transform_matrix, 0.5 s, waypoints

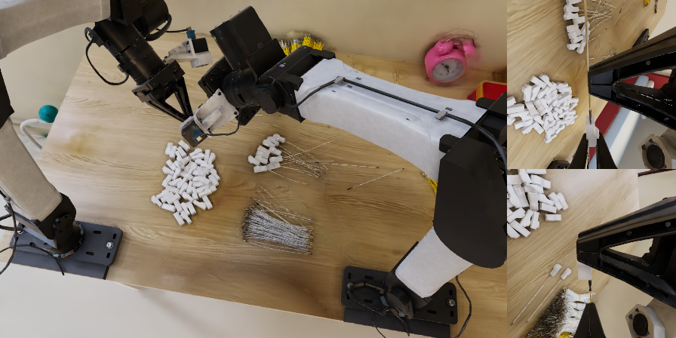R 271 71 155, 33 58 -75, 34 66 67, 0. L 222 110 150, -39 -64 -66, -33 -57 75, 9. Camera -102 -63 704, 40 6 -91, 16 -99 0
right matrix: -0.880 0.343 0.329 0.271 0.475 0.663 0.579 0.071 -0.020 0.665 -0.746 0.155; gripper: 0.000
left matrix: 0.857 -0.333 -0.394 0.222 -0.516 -0.574 -0.636 0.110 -0.014 0.748 -0.663 0.150; gripper: 0.009

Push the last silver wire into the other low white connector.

right matrix: -0.888 0.337 0.314 0.267 0.460 0.673 0.579 0.072 -0.016 0.659 -0.752 0.152
left matrix: 0.857 -0.334 -0.391 0.222 -0.514 -0.574 -0.637 0.110 -0.012 0.747 -0.664 0.150; gripper: 0.000
